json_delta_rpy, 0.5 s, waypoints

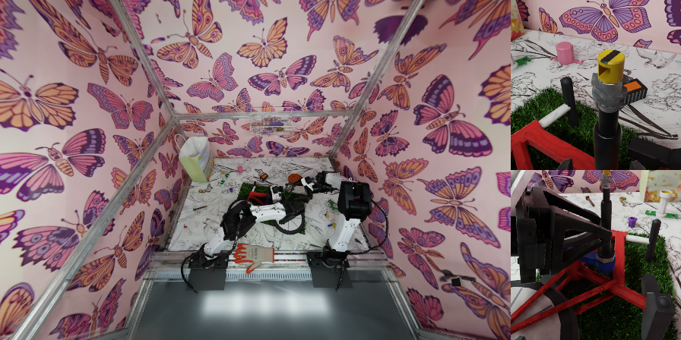R 326 -172 148, -1 97 -23, 100 1 0, 93. L 318 -25 142, 90 36 -24, 37 -93 -2, 35. Camera -116 49 883, 64 1 -77, 0 -100 -2

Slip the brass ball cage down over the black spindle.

{"right": {"position": {"x": 0.0, "y": -0.1, "z": 0.2}}, "left": {"position": {"x": -20.9, "y": -6.3, "z": 14.4}, "rotation": {"roll": 0.2, "pitch": 0.3, "yaw": 0.3}, "grip": 0.38}}
